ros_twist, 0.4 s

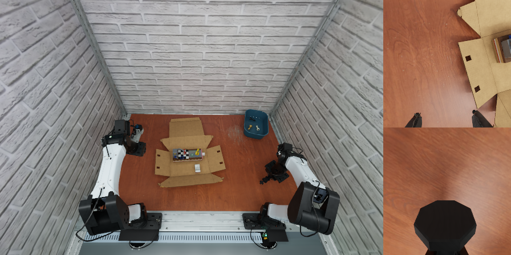R 207 -383 73, 7 -7 -99, -87 -49 -3, 18. L 294 327 202, 41 -7 -91, -18 -98 -1, 47. Camera -124 64 901, 63 -1 -78, 0 -100 1

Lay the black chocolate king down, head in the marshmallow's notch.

right_twist: {linear: {x: 0.017, y: 0.111, z: 0.044}, angular: {x: -0.01, y: 0.05, z: 0.69}}
right_gripper: {position: 0.012}
left_twist: {linear: {x: 0.000, y: 0.000, z: 0.000}, angular: {x: 0.00, y: 0.00, z: 0.00}}
left_gripper: {position: 0.047}
